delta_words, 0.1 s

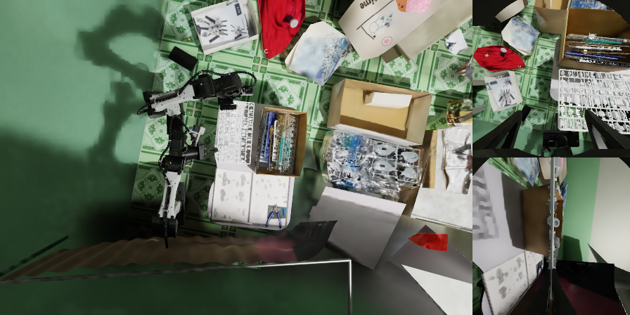R -8 1739 18, 92 36 12, 37 -93 -5, 3. L 75 1668 246, 48 88 1, 1 0 -100, 94. Camera 1985, 5 100 -1, 100 -5 0

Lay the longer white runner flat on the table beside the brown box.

R left 1 down 67 away 11 tipnear 3 cw 3 tipright 1 close 3 L right 0
